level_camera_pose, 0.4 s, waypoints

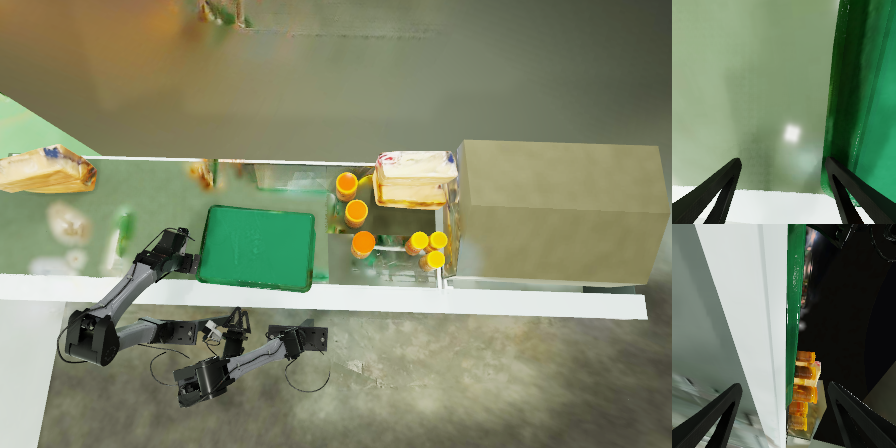R -316 1247 -45, 12 17 98, 0 -98 17, 92. L -529 1236 137, -10 98 15, 98 13 -15, 92. Camera 1262, 1 98 22, 100 -1 0
R421812239512517598500402517092 L368809284490598515598513485092

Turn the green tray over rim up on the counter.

L379796298491597524599511491092
